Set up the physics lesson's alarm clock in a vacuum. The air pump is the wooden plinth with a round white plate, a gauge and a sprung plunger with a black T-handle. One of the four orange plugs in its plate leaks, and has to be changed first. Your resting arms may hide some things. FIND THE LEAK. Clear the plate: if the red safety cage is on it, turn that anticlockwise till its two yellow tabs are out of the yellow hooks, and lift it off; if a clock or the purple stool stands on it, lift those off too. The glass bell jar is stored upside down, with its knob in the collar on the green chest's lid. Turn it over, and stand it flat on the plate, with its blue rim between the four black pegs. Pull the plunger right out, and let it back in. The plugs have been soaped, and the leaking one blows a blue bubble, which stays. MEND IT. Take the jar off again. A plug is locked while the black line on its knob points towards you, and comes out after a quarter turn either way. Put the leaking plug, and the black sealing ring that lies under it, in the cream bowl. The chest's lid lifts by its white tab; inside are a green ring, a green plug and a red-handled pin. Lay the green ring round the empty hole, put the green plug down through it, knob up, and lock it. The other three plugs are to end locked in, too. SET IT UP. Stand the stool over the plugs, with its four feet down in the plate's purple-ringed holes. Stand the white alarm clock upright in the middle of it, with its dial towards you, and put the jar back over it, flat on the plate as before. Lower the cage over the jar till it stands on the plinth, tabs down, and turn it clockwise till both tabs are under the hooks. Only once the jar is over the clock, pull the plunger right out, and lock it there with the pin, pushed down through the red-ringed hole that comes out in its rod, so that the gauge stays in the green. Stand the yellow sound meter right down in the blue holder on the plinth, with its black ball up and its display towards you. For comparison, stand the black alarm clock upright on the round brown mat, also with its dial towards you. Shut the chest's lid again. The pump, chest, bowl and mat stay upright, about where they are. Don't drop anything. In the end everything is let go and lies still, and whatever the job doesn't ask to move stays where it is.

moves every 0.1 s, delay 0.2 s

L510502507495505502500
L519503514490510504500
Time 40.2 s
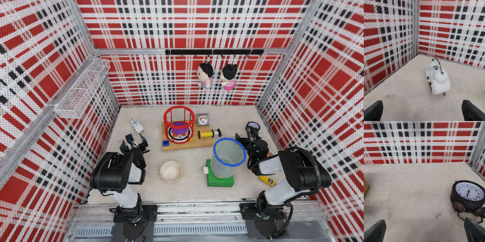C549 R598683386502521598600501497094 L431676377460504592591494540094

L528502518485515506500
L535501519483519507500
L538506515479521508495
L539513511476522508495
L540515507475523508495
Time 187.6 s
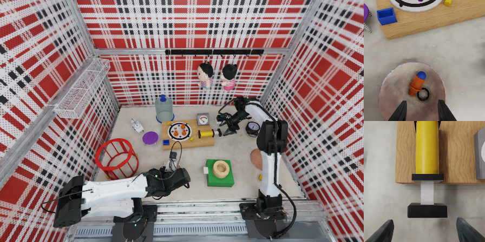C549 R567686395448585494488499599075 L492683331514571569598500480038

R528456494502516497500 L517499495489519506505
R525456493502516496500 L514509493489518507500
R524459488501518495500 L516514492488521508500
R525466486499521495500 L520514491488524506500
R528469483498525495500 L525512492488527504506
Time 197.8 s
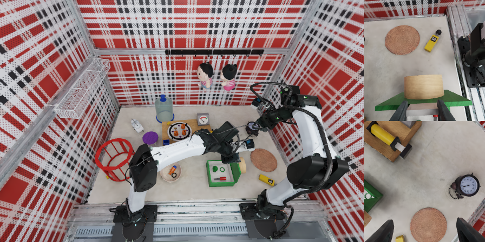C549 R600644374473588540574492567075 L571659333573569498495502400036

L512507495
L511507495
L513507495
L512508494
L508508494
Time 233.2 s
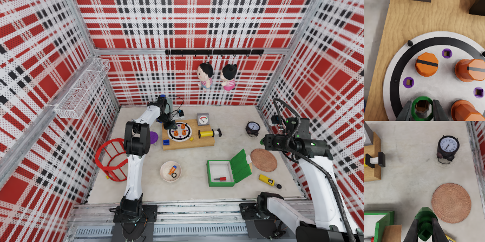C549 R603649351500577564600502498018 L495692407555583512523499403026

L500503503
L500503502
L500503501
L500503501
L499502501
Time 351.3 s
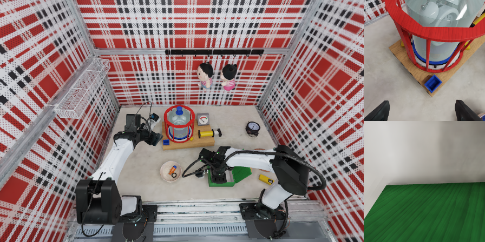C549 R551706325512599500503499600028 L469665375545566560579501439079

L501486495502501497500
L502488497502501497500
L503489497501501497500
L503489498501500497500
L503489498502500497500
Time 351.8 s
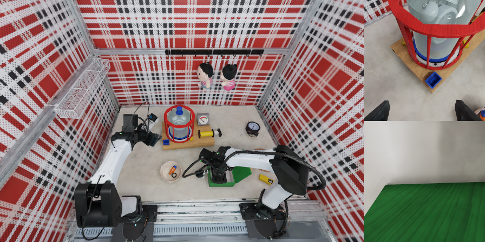C549 R552706325512599500503499600028 L468664374545566559579502438079

L503490499502500497500
L503491499502500497500
L502494500
L501496500
L500498501
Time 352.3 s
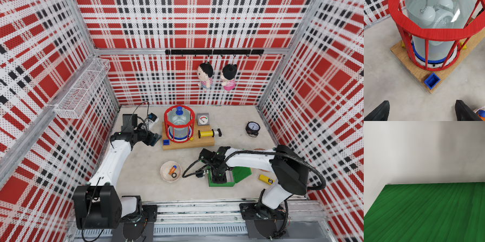C549 R552706325512599500503500600028 L468662373547565560578501437079

hold
hold
hold
R500500500500500500472
R500500500500500500472
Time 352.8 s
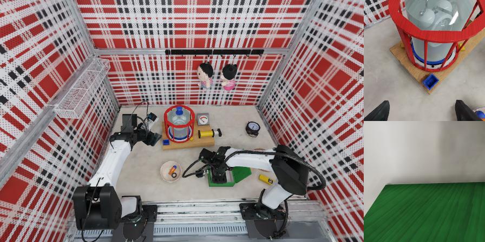C549 R552706325512599500503500600028 L469661373548564560578500438079

R500500500500500500490
R500500500500500500493
R500500500500500500493
R500500500500500500493
hold
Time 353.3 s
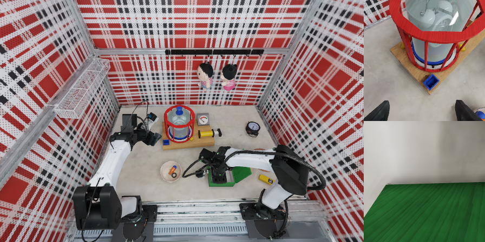C549 R552706325512599500503500600007 L468661373548564560578500438079

hold
R500494500
R500488500
R500474499
R499460500
R496452502
R498451501
R502466498
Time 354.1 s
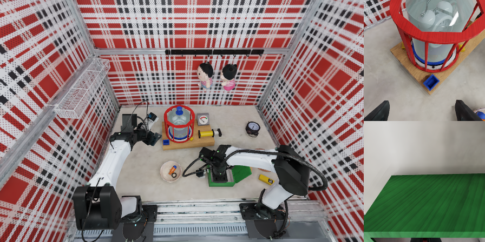C549 R552701325513599499503501600007 L468661373548564560578500438079

R504479496
R503488496
R500489499
R498489501
R498490501
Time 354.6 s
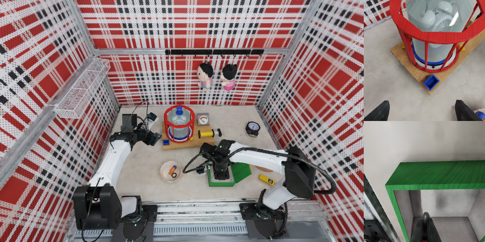C549 R552693325514599499503501600007 L468661373548564560578500438079

R497491501502499502493
R498493501
R499496501
hold
hold
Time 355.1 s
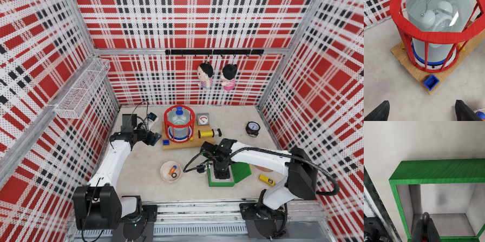C549 R552691325512599500503500600008 L468661373548564560578500438079

hold
R493491502500505503493
R487481504499510506493
R479477506498516510493
R476480505496521512493
R476487503494523512493
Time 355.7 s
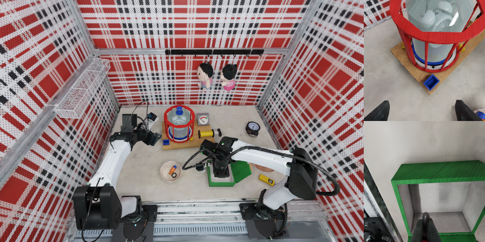C549 R548685326506600500508499600008 L468661373548564560578500438079

R474491503492524512493
R471492505491525512493
R469494507491525513493
R467496509490525513493
R466496510490524514493
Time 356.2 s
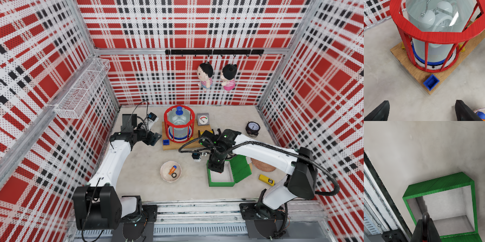C549 R540679328491600496531507595008 L468661373548564560578500438079

R464494512489524514493
R463493513489524515493
R462491514488524515493
R462491515487523515493
R462489516486523516493
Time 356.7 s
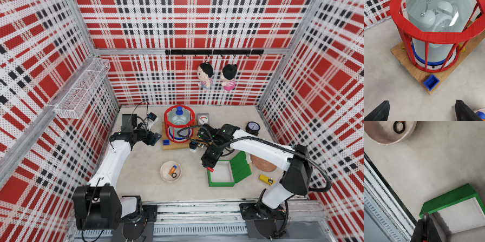C549 R529675332473596490556525579008 L468661373548564560578500438079

R463489517486522516493
R463487517485521516493
R463485518485520516493
R463483519484520516493
R464482519483519516493
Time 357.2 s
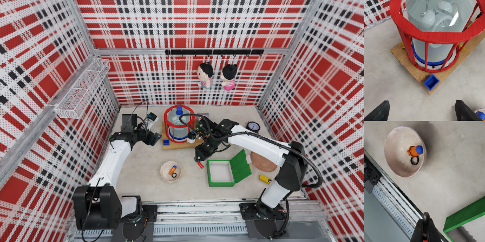C549 R519669336456589486568543559008 L468661373548564560578500438079

R465480519482518516493
R466478520481518516493
R468476520481517516493
R469475520480516517493
R471473520479514517493 L507493498506503501500
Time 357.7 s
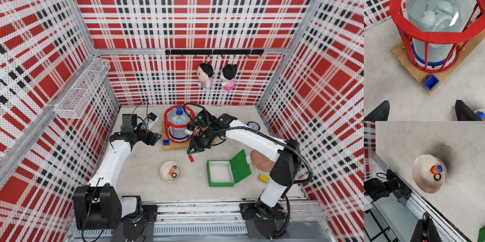C549 R509661342439577482570563532008 L468661373548564560578500438079

R472471520479513517493 L513487496512507502500
R473469521478511516493 L518481493518509503494
R475467520477510516493 L521482491521511503494
R478465519476508516493 L521484490521512503489
R481465518476507515493 L520483490522511503492
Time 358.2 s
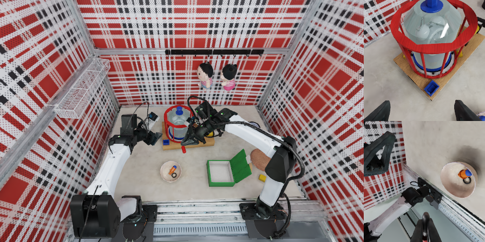C549 R502650348423561478562579502008 L471655372550556566575510435075

R483464517475505515493 L520481488523512503489
R485463517475504515493 L520479486523512502492
R488464516475502514493 L519478484524512502489
R491464516475500513493 L519479482524512501493
R492475512483499510493 L518480479524512501490
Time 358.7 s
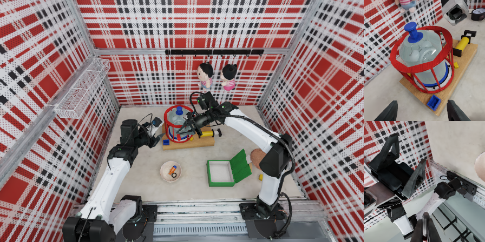C549 R497636354413541473548583472008 L477646367556538574567532433058

R494487508489498507493 L517480477524511501493
R494497505494498505493 L516480475524511501490
R494501506498498504493 L516482474524511501493
R494502506500498504493 L514483474523510502493
R494503507500499503493 L514486474522510502500
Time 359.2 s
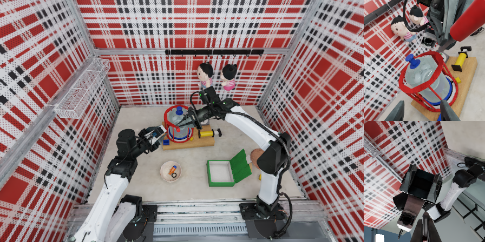C549 R497627356410529468541580456007 L482635357565513575558556440041

R495504506 L511491482516507501500
R497502505 L510495484514507501500
R499501503 L509496486513506501500
L509500487512505501500
R500502501 L509501488510505501500
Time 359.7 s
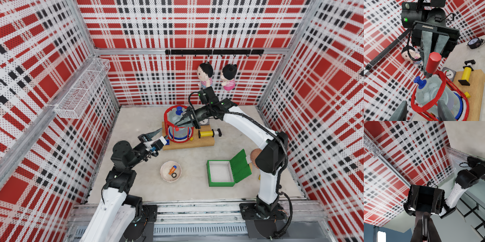C549 R495628357409526467539581456007 L485628348570496571553569451037

R501503501 L510500492508504501500
R501503500 L510501497506503501500
R500503500 L510502499505503501500
R500503500 L509504501504502501500
R500503499 L509506503504501501500
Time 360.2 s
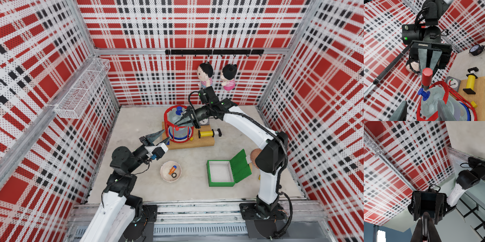C549 R495628358409526467539582457007 L488625344575487565550576458037

R500503500 L508508503
R500502500 L505509505
L502510506
L501511506
L501512506
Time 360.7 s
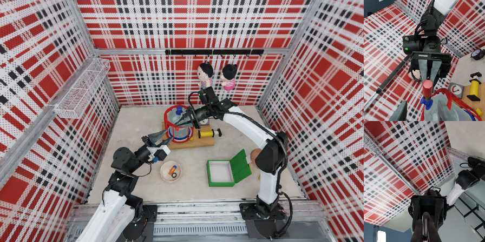C549 R495628358409526467539581457007 L491622342577483562549579462037

L501512506
L501511505
L501507503
L500502501
hold
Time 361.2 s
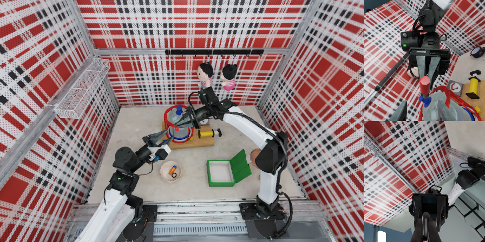C549 R495628358409526467539581456007 L491625344576484563549578461037

hold
L504500503
L508500506500501499500
L510499509
L510497510
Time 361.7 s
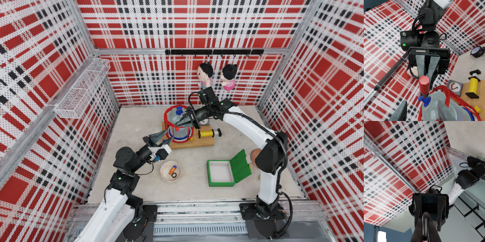C549 R495628358409526467539581456007 L492625344576484563549578461037

L508494508
L507490505503500499500
L505487504504500498500
L505485504504500498500
L503484502504500498500
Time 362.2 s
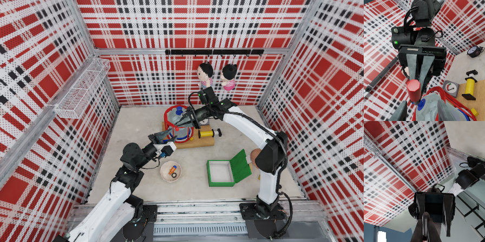C549 R495628358409526467539581456007 L496629348577487563548577458037

L504483502504500498500
L504482503504500498500
L506482502504500499500
L506483502504500499500
R499499498 L505484500504501499500
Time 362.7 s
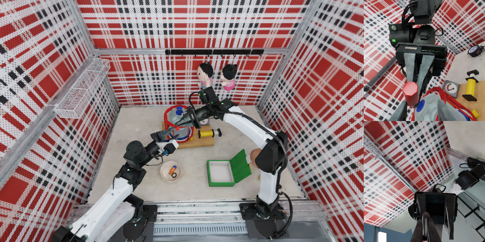C549 R496629359409526468539581456007 L498629351576488564548577458037

R499499498 L504485499504501499500
R499499498 L503486498503502499500
R499499498 L503486497503502499500
R499499498 L502487497503502499500
R500499499 L502487497503502499500
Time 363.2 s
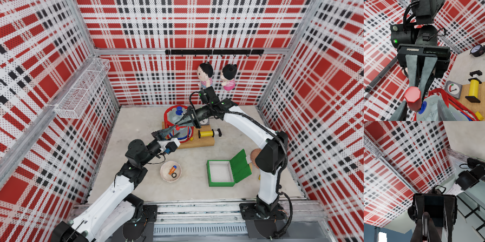C549 R496629359409526468539581456008 L499628352575487564548577459037

R500499499 L502489497502502499500
L501494498
L501498498
hold
hold
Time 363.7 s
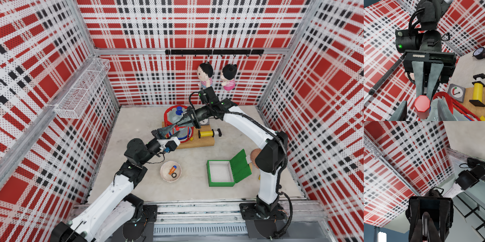C549 R496629358409526467539581456007 L499625352576485563549578461037

hold
hold
hold
L499500501500499500470
L500500501500499500470
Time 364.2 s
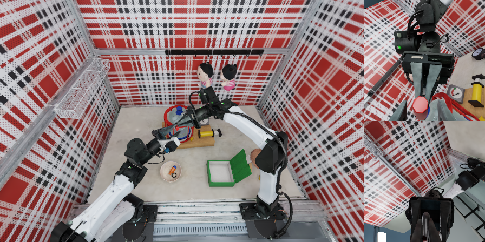C549 R496628358409526468539581456008 L499625351576485563548578460037

L499500501500499500487
L501502500499500500493
L501502500499500500493
L500502500499500500493
hold
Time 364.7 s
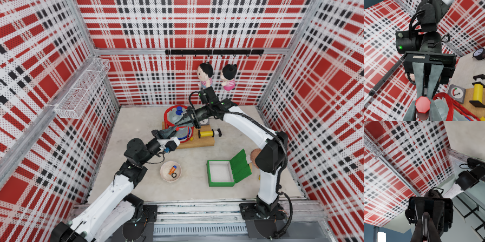C549 R496629358409526467539581456007 L499625352576484563549578461016

hold
hold
hold
R500499500500500500519
R500499500500500500519
R501498500500500500516
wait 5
R510496503
R519493507
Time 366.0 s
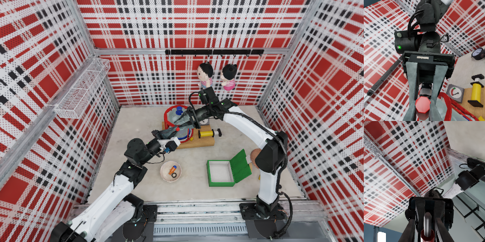C549 R496629358409526467539581456026 L499625351576485563549578460016

R530491512503500501500
R539491517504500502500
R535497514503499501500
R531510516508498501500
R528523521513498501500
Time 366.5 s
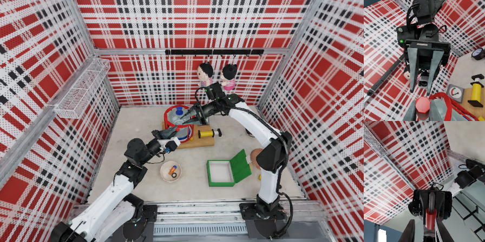C549 R505624362408527470537583458026 L499625351576485563549577460016

R525534525518497501508
R522535527522497501508
R521534527525497501509
R519534526526496500506
R518537526527496498508
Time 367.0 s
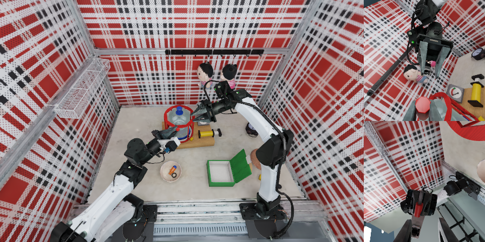C549 R516628370408530476536590476034 L499625351576485563549577460016

R519541527526496497505
R519542527526495496507 L507502507494500498490
R521542525525494496505 L513505515487500495490
R522544524525494495507 L519508522481499493490
R523543523525493494500 L521504526479497492490
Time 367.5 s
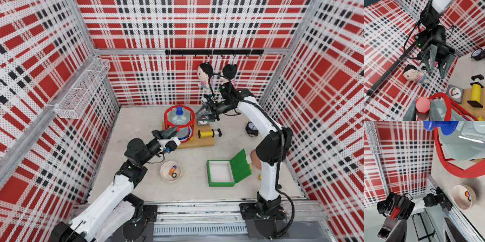C549 R523636378409537483536593510046 L500626352577486563549576458016

R524542522525492494506 L521504526477496491490
R525543521524492494500 L521504525477495491490
R526543520523491493506 L522509524476494491490
R528542518523490493505 L524515523475493492490
R528542516522489493507 L525520521475492493490
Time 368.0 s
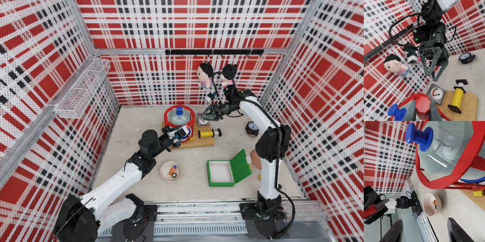C549 R531646385411545490537582543055 L510631360576497565555557439016

R529542515522488492505 L526520520475492493490
R531541514522488492506 L527522518475491494490
R532540512521487492500 L527524517476490494490
R533540510520486492507 L528527514476489494490
R533541508518486492505 L529529512477488495490
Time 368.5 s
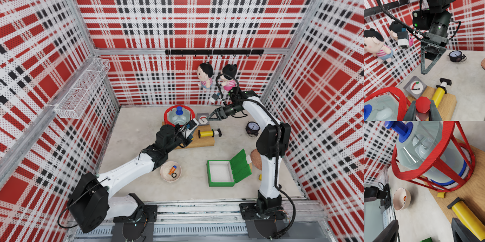C549 R542655392415553496535561571065 L522640366572513568562531428016

R524534504512488494500 L520520510483490496490
R523531502511488494505 L520519511485490497490
R523531501511488494505 L522520512485489497490
R522529501509489495500 L523519511487491498490
R527531501510488494500 L523521513490492499490
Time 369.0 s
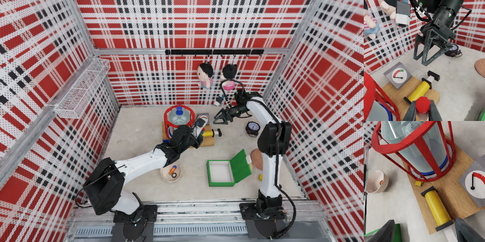C549 R552663395420560499528539588073 L532650369567527570570510429016

R531535500511486494500 L520519517492493499490
R534537499513483493500 L515511515496494500490
R534537497513482494500 L510504509498496500490
R525531495508486495500 L504497504
R520529494507486496500 L504495503
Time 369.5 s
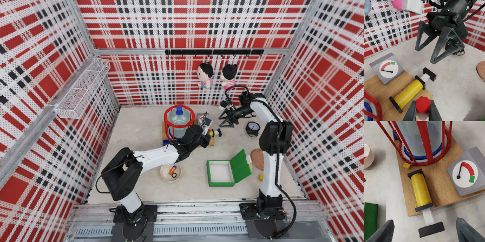C549 R562670397424565500515518597075 L540659373562534571575500434016

R517529492505487496500 L504496503
R517531491504488497500 L504496503
R515530491500490497500 L503498502
R511530491498492498500 L502502501
R506529491496494498500 L500505500
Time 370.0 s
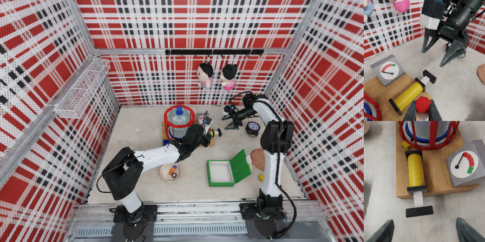C549 R569675398428569500499499600075 L541656374561533572576500435016

R503527490496495499500 L500504500
R502527491495495499500
R502527492496496499500
R501526493496496499500
R502526492495497499500
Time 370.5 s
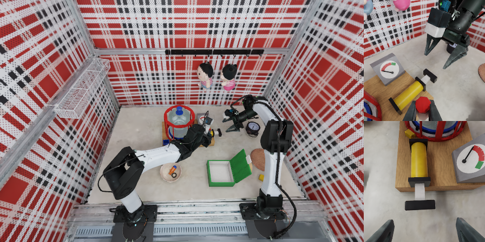C549 R570679397429570499493495600075 L541658374560535572577500436016

R502522493494498499500
R502520492493499499500
R502519492492499500500
R502519491492499500500
R501518491492499500500
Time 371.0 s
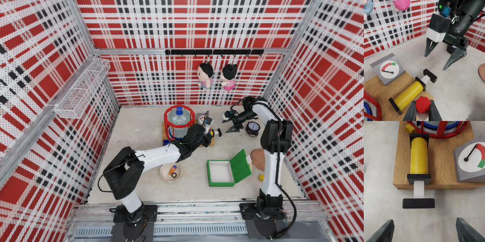C549 R570681397429571499491492599075 L541658374560535572577500436016

R502515491492500500500
R501509492494500500500
R501503495497500500500
R500500497
hold
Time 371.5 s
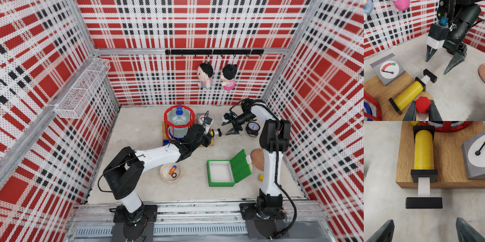C549 R571685396429570494490498599075 L541658374560535572577500436016

hold
hold
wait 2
R496504500
R491509500
R489511501
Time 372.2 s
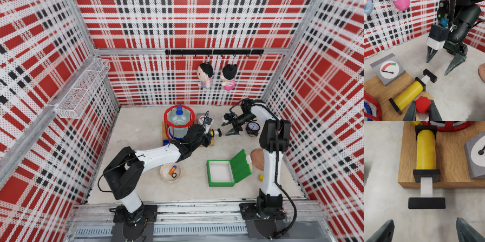C549 R570686395429570493489500599075 L541658374560535572577500436016

R486509504
R485506506503501500500
R486504507503502500500
R489502507503502500500
R491500507504502500500
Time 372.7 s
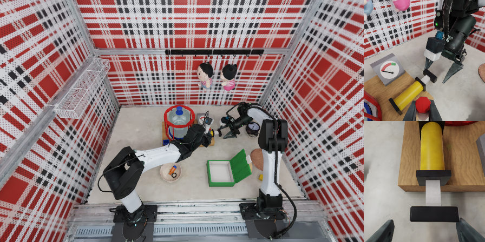C549 R567692393430570490489502599075 L541658374560535572577500436016

R493498507504502500500
R494496506504501500500
R495493507504501501500
R496492506504501501500
R496492506504501501465
